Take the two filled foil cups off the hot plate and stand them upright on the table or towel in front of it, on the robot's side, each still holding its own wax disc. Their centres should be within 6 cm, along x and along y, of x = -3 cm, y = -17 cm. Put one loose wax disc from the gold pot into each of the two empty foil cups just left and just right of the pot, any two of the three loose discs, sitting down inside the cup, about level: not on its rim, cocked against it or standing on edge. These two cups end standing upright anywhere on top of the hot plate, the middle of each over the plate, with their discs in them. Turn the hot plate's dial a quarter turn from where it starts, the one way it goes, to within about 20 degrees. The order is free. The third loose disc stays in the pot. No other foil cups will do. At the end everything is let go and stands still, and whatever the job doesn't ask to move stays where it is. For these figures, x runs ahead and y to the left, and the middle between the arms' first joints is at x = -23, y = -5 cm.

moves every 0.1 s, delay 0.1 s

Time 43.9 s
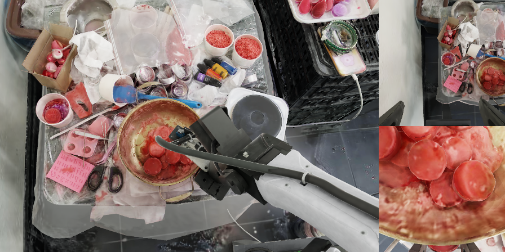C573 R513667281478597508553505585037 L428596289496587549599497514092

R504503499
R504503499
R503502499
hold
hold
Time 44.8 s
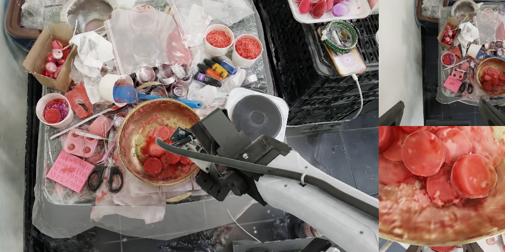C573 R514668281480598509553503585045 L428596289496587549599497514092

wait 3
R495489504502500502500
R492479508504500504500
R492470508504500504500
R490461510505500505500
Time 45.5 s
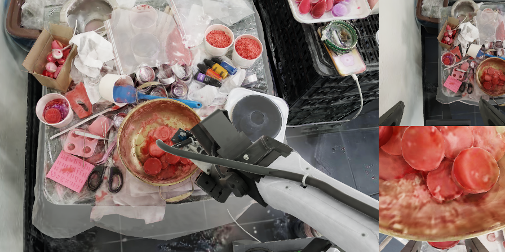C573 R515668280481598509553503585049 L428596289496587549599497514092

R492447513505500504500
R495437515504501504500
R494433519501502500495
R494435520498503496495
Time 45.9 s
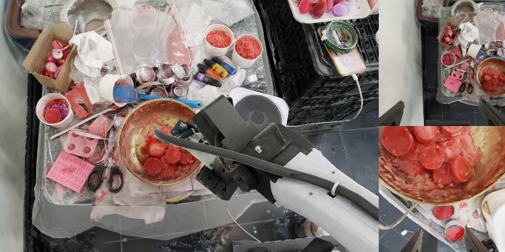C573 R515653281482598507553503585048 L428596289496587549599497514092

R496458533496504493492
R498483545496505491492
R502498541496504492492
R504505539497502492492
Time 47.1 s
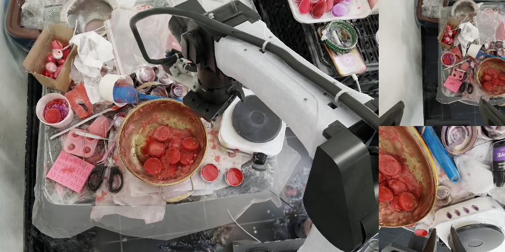C573 R514653310505599490560505580013 L428596289496587549599497514092

R503510507
R503510505500500499500
R505512501
R505514500497499498500
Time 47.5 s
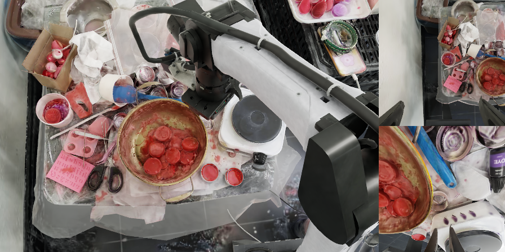C573 R514655311505600491560504580012 L428596289496587549599497514092

R505515499497499498500
R504515499497499498500
R505511499
R504508500
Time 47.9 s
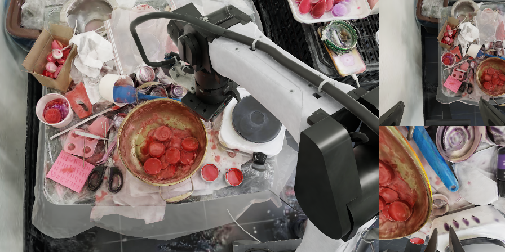C573 R514658311506599490560505580012 L428596289496587549599497514092

R504506501
R504505501
R504505501
R504505501
R503505501
R503503501
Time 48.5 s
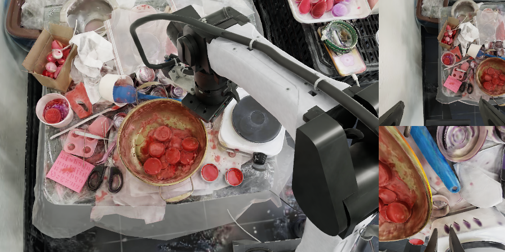C573 R514660311507599489559505581012 L428596289496587549599497514092

R503501501
R502500501
hold
hold
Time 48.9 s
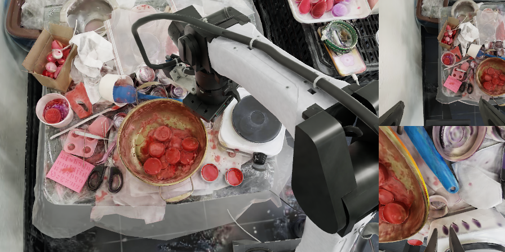C573 R515660311507599488559505580012 L428596289496587549599497514092

hold
R501507501
R502513501
R503515500
R502513499
R501510501
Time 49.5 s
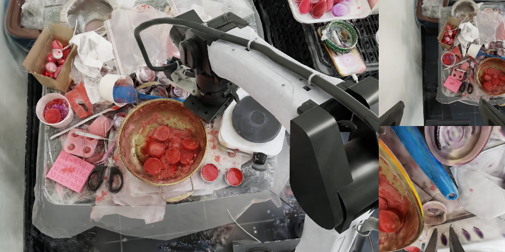C573 R515664311507599488559505580012 L428596289496587549599497514092

R501509501
R501508501
R501508500
R500508501
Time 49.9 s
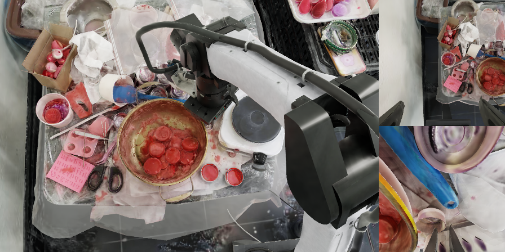C573 R516667312507599489559505580012 L428596289496587549599497514092

R500507501
R500505500
R501502500
hold
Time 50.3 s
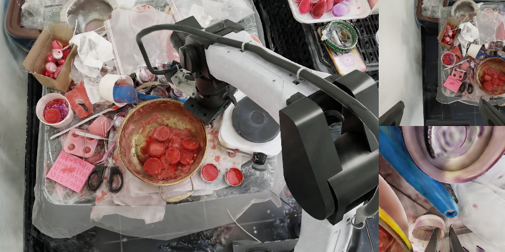C573 R516669312507599488559505580012 L428596289496587549599497514092

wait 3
R500500499500500500495
R500500500500500500495
R499500500501500500495
R499500500501500500495
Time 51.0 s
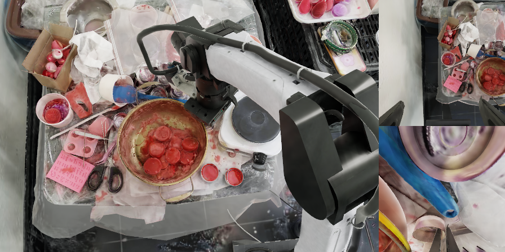C573 R516669312507599488559505580005 L428596289496587549599497514092

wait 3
R499494507501500501507
R499489514502500501500
R500484517
R502480519503500501500
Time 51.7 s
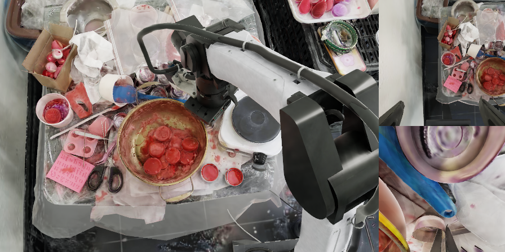C573 R516668313507599489559505580003 L428596289496587549599497514092

R502474515503500502500
R500469512504500502500
R498466510504499503500
R496463510504499503500
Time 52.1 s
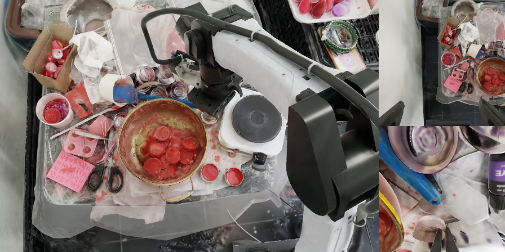C573 R518664316507599489560505580003 L428596289496587549599497514092

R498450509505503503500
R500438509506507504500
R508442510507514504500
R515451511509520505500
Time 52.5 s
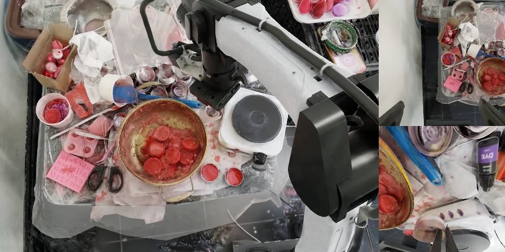C573 R519654315509599486561506579001 L428596289496587549599497514092

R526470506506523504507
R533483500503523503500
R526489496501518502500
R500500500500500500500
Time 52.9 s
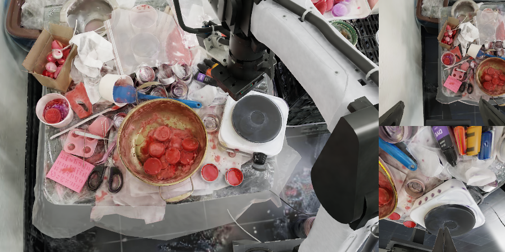C573 R530648318506599488576503565000 L428596289496587549599497514092

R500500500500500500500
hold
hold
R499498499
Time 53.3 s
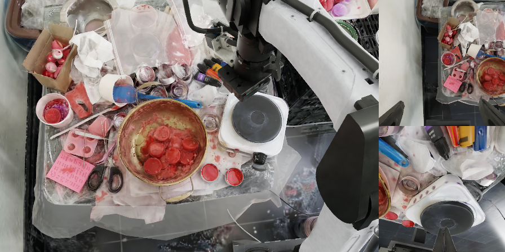C573 R532649318506599487578504563000 L428596289496587549599497514092

R499498499
R489497497501492502514
R480496494503484503507
R476498492503476504500
R474497490504472505500
R476494491504471506506
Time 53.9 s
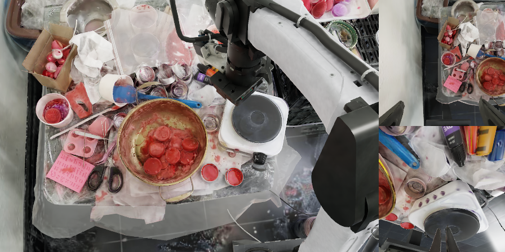C573 R527651316506599488568505573004 L428596289496587549599497514092

R477493492504471506506
R477495493504470506506
R479498493504470506500
R485502494503475505500
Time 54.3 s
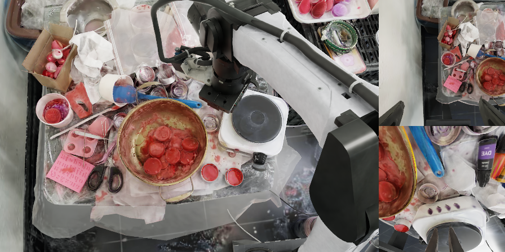C573 R520653313505600492545504589011 L428596289496587549599497514092

R489504495502480504500
R492504497501485504500
R492502497501488503500
R492501497500490503500
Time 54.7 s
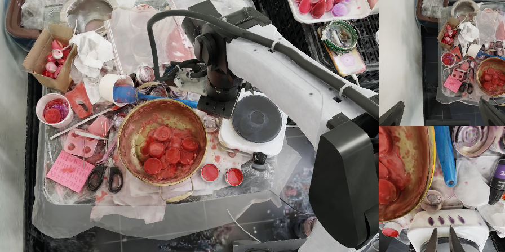C573 R517657311505600494528504596012 L428596289496587549599497514092

R492502497500491503500
R492500497500493503500
R494501497500496503500
R495502498500498503500
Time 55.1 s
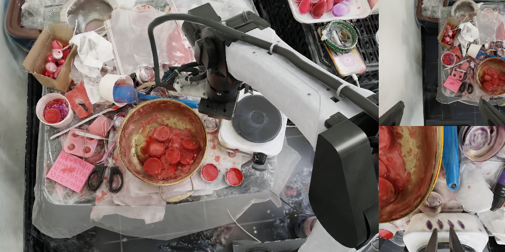C573 R517659311505600495522504597012 L428596289496587549599497514092

R496503499
R496501499
R496500499
R496499498
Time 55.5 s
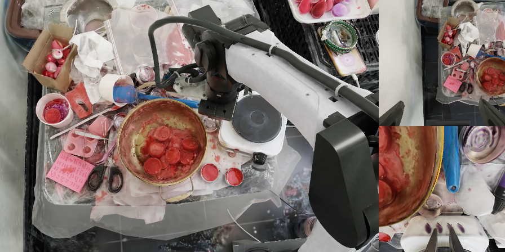C573 R517660311504600495521504598012 L428596289496587549599497514092

R496499498
R496499498
R496499498
R496499498
R497499499
R498499499
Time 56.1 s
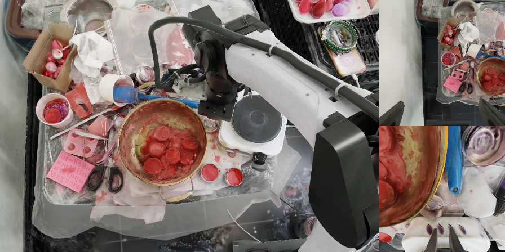C573 R516660311503600495521505598012 L428596289496587549599497514092

hold
hold
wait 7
R498506500
R497511500
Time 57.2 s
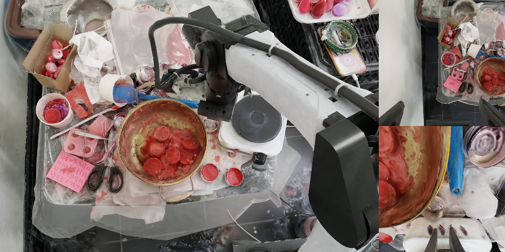C573 R516660311502600495521505598012 L428596289496587549599497514092

R497514498
R497515497
R497515497
R498516497497501498500
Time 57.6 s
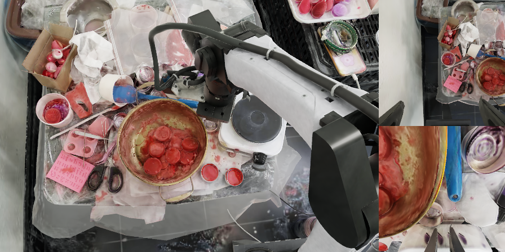C573 R515663311501600497520503598012 L428596289496587549599497514092

R498516496497501498500
R499519496496501498500
R499519496497501498500
R499518496497501498500
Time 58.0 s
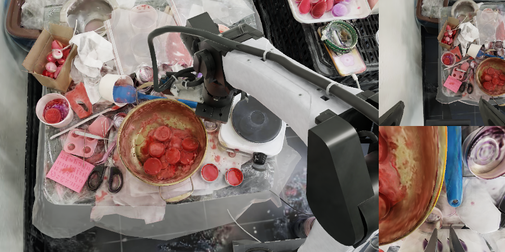C573 R515664312501600498520502598012 L428596289496587549599497514092

R499515495496501498500
R499513495496501498500
R499512495497501498500
R499511496497501498500
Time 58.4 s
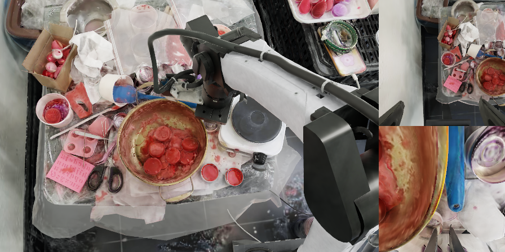C573 R515666312501600497520503598012 L428596289496587549599497514092

R499510496497501498500
R500510496497501498500
R500508497498501498500
R500504498
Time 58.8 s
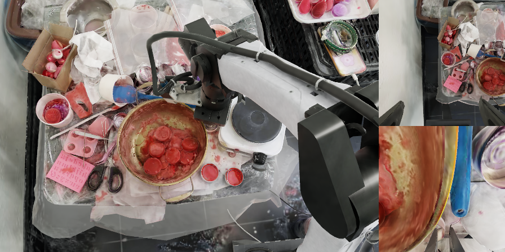C573 R515668311502600495520504598012 L428596289496587549599497514092

hold
hold
hold
hold
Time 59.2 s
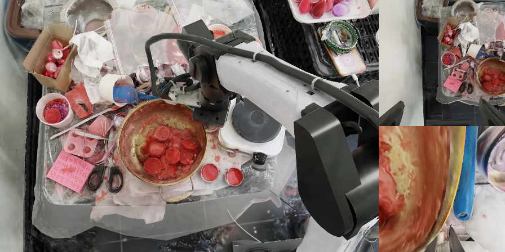C573 R514669311502600495521505598012 L428596289496587549599497514092

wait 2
R500501501
R500502501
R500501501500500500495
R499500501500500500495
R499499502500500501495
R499499502500500500495
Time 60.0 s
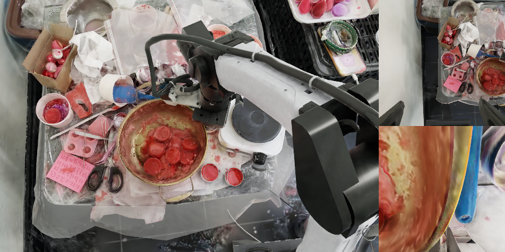C573 R514669310502600494521505598005 L428596289496587549599497514092

R499499502
R499499502
R499499502
R499499502501500501507
R499499502
hold
R499499502
R500499502
R500499502
hold
hold
R500499502
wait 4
R499491507502501501500
R499482513503501502500
R500481515502501501500
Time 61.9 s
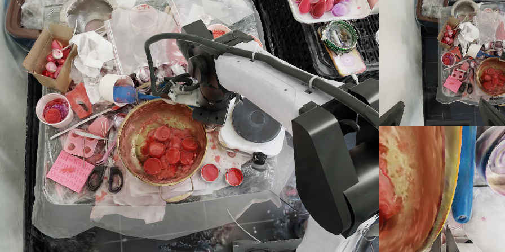C573 R514668312502600496521504598004 L428596289496587549599497514092

R503484514
R505485510
R505486507
R504480503
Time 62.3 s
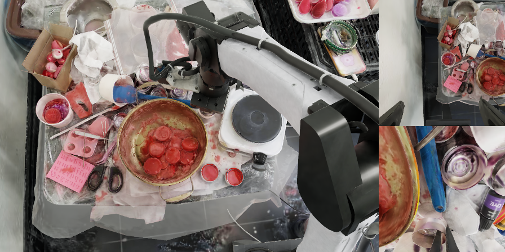C573 R513662317500600499522501598004 L428596289496587549599497514092

R503474502500500500500
R505463501500504500500
R508452500501507501500
R516454502503514502500
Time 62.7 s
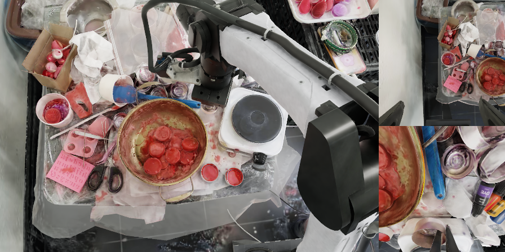C573 R513656317501600496522504597004 L428596289496587549599497514092

R524461502504519502500
R535476498502522501500
R540488495500522500500
R535495492499517500500
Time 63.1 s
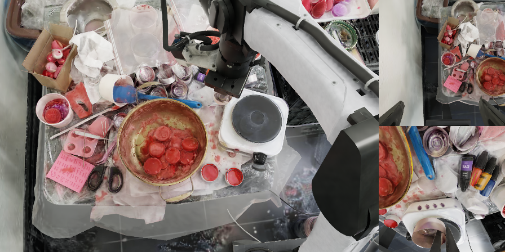C573 R522647319500600497539503592004 L428596289496587549599497514092

R536498489498517500500
R535498489499517500500
R531495492500515501500
R522501493500513501500
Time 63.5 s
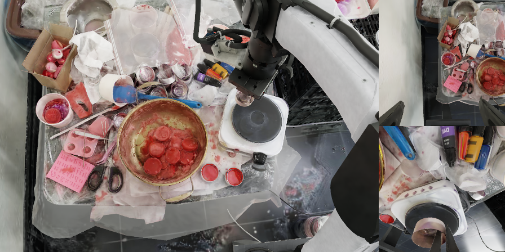C573 R534648319501600495554504584004 L428596289496587549599497514092

R514507493500511500500
R511511491498510500500
R511509491498509500500
R510508492498508500500
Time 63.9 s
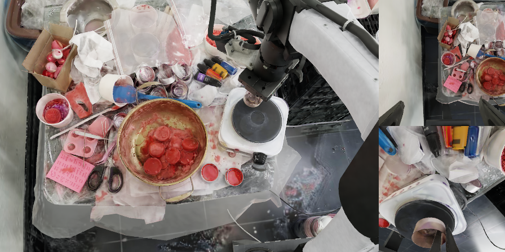C573 R539650320500600496562503578004 L428596289496587549599497514092

R509508492497507500500
R505509492497505500500
R502510492497503500500
R500512491497502500500
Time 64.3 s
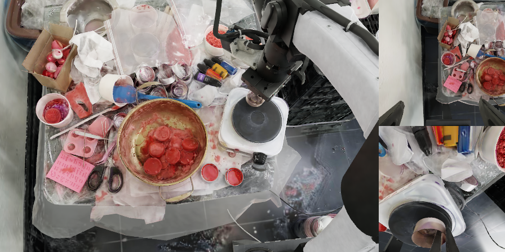C573 R540652321500600496566503575004 L428596289496587549599497514092

R500513491497501500500
R500511490496501500500
R501509489495501500500
R501508490495501500500
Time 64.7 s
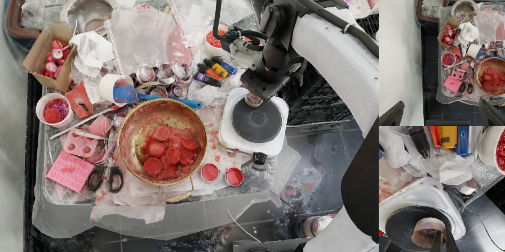C573 R540653322500600498566502575004 L428596289496587549599497514092

R501508490496501500500
R501507490496501500500
R501506490496501500500
R501505492497501500500
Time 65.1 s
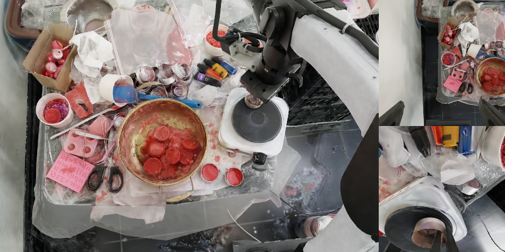C573 R540654321500600497566503575004 L428596289496587549599497514092

R500503494
R500502495
R500500497
R500500498
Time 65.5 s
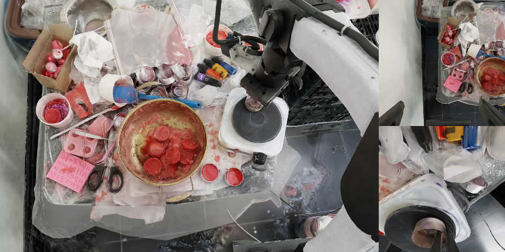C573 R541655320500600495567504574004 L428596289496587549599497514092

hold
hold
hold
R500499500500500500515
R500499501500500500515
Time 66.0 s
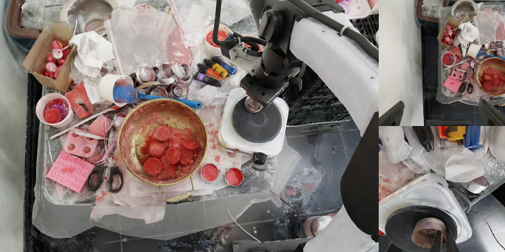C573 R540656319500600494567504574007 L428596289496587549599497514092

R500499501500500500509
hold
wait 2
R498489505503500501500
R498478509505500501500
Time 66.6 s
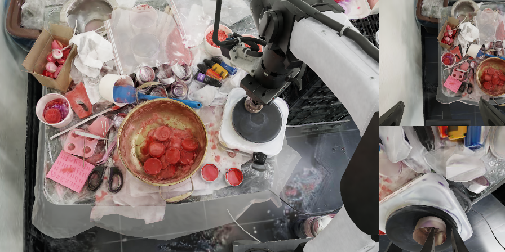C573 R541656319500600494567505574018 L428596289496587549599497514092

R498469510506500501500
R497461512507500502500
R485463508508506502500
R473466506510512502500
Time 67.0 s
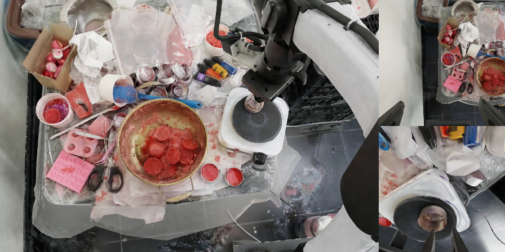C573 R540650319500600493567506574018 L428596289496587549599497514092

R462477500510519502500
R457487494509523502500
R456494495508527501500
R456499496507529501500
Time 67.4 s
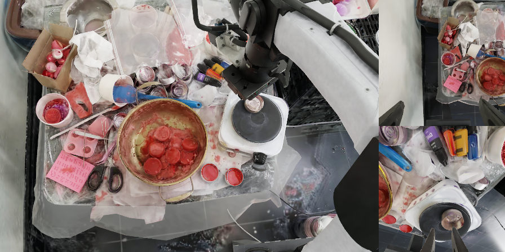C573 R530646319499600498578502563018 L428596289496587549599497514092

R471499498506522500500
R471498501507522501500
R467497504508524501500
R472497504507519501500
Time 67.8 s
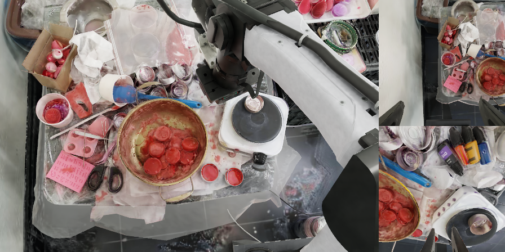C573 R521646318498600502588501547018 L428596289496587549599497514092

R469498504507521500500
R466499506508523500500
R458500505509526499500
R455500503509528499500
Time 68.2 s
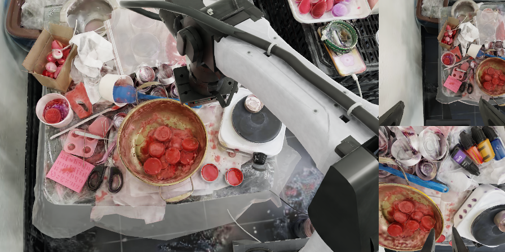C573 R510646316498600507596501527018 L428596289496587549599497514092

R456500504510530500495
R458499504510531500495
R459499503510531499500
R459500503510531499500
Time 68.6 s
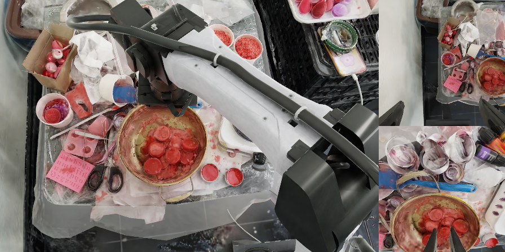C573 R497647315500599513600500501014 L428596289496587549599497514092

R459500502510530499500
R459500502510530499500
R458500503511530500500
R458501503511530500500
